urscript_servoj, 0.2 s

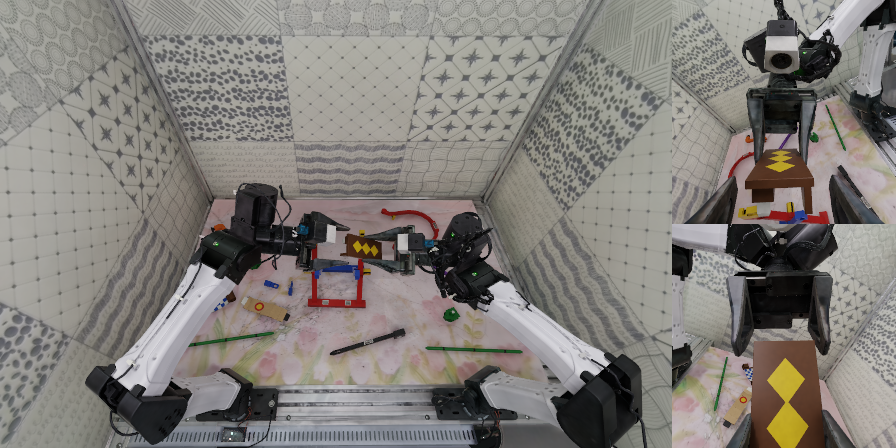R joints 28 68 56 14 -59 -24, 233 -18 372, 6 100 2, 90 -6 43, 46. L joints -28 73 85 -39 56 49, 218 41 406, 5 -97 -24, -90 6 -43, 66. Camera -118 57 881, 64 -1 -77, 0 -100 0
servoj([0.4913, 1.1827, 0.9826, 0.2458, -1.0299, -0.4246]) # right
rq_move(127) # right
servoj([-0.4901, 1.2709, 1.4885, -0.6887, 0.9731, 0.8579]) # left
rq_move(71) # left

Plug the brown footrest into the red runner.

rq_move(254) # right
servoj([-0.5254, 1.2649, 1.4476, -0.6040, 0.9200, 0.8029]) # left
rq_move(84) # left
